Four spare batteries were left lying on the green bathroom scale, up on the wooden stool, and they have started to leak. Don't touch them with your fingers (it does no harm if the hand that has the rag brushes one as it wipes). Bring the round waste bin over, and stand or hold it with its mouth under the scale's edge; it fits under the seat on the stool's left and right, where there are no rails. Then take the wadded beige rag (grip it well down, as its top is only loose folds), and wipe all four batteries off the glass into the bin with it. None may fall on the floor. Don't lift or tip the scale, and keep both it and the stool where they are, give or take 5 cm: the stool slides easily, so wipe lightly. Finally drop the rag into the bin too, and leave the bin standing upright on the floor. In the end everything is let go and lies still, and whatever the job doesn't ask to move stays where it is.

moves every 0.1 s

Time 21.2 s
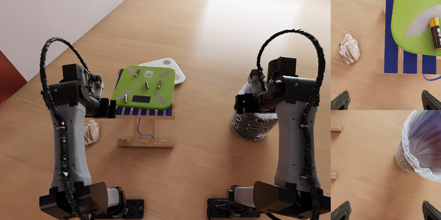C551 R576627354496586551600501508093 L440633356497587549600501503094

R515502505500501500500
R529503509500502501500
R552506517501504502489
R564506524503503502489
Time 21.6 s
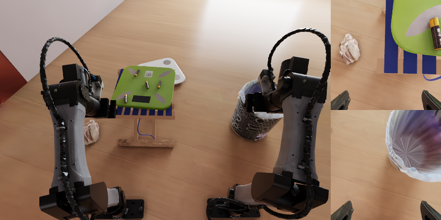C551 R588629356499587549600502499086 L440633356497587549600501503094

R570505529504501502487
R571504532506500502493
R571504533506499502490
R571506531506499502493
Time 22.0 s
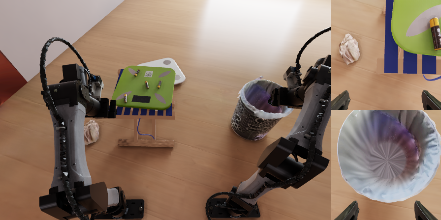C551 R611633363500587550600505492073 L440633356497587549600501503094

R570507530506500502491
R569510529505500502494
R554509523504500502495
R540509517503499503500
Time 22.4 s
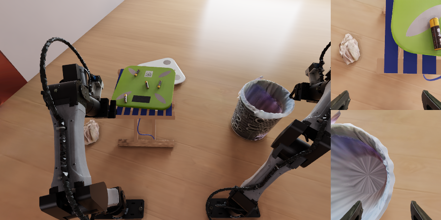C551 R638637374503584554599505487063 L440633356497587549600501503094

R515506508501498504500
R501501503501497504500
R494501500500497504500
R493501500501497503500
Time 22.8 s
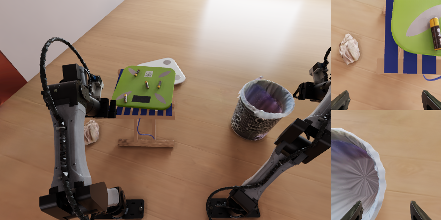C551 R642637375502584554599506487063 L440633356497587549600501503094

R495502501501498503500
R496503501500498503500
R497501501
hold
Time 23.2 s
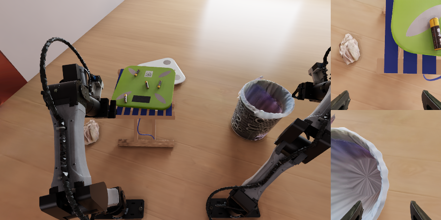C551 R641637375500584555599507488063 L440633356497587549600501503094

hold
R500502500
R501502500
hold
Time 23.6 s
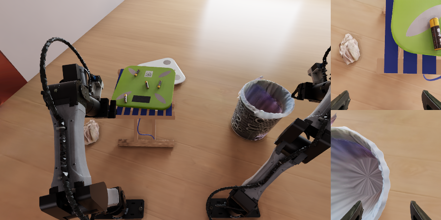C551 R640638375499584554599509489063 L440633356497587549600501503094

hold
hold
R501498500
hold
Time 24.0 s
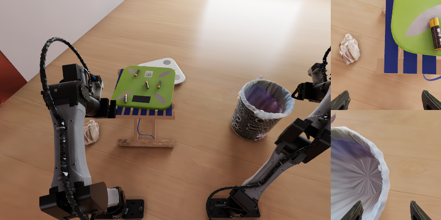C551 R640637375499584554599508489063 L440633356497587549600501503094

hold
hold
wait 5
R501510506500500500495
R502520513501500500495
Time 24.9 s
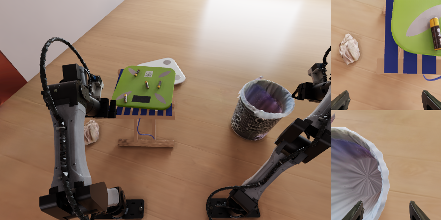C551 R641640376498584554599509489059 L440633356497587549600501503094

R503532521501501499491
R504530527503501497493
R503515528505501494493
R504503526507501492500
